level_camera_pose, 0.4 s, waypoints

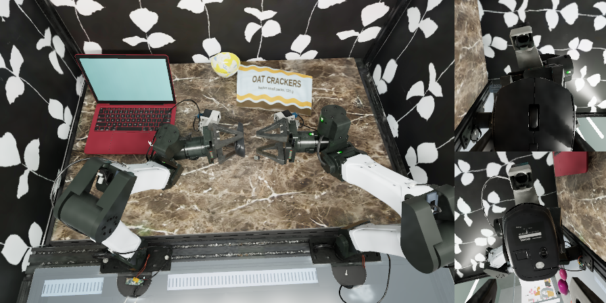R 92 640 355, -99 9 4, 8 97 -23, 66. L 31 648 361, 99 -7 11, -7 -100 3, 61. Camera 858, 0 89 46, 100 0 0
R523660339401509504508597477066 L508662340599493511493400503061

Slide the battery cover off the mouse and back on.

R522660335400509497509597478066 L508662341599493511493400503051
